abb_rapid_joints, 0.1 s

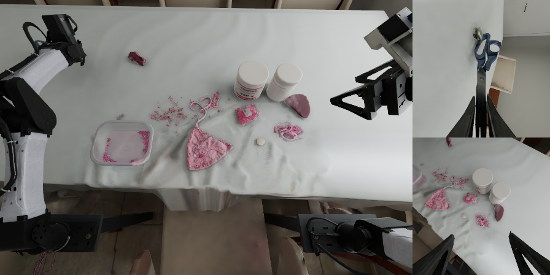R joints 4 73 77 -61 -20 -26, 305 -321 260, 49 38 -78, 60 -80 -1, 88. L joints 5 166 146 -12 -37 -109, 695 564 57, 63 66 -41, 29 29 91, 17. Camera 80 -21 554, 37 1 -93, 0 -100 -1
T_ROB_R: MoveAbsJ [4.1,72.8,77.0,-60.9,-19.6,-26.0], vmax, fine, tool0;
T_ROB_R: g_MoveTo 87.6;
T_ROB_L: MoveAbsJ [5.4,165.7,145.9,-12.2,-36.6,-109.4], vmax, fine, tool0;
T_ROB_L: g_MoveTo 16.9;

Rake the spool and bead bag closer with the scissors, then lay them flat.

T_ROB_R: g_MoveTo 88.5;
T_ROB_L: MoveAbsJ [4.1,165.3,144.6,-15.4,-45.9,-113.3], vmax, fine, tool0;
T_ROB_L: g_MoveTo 0.0;
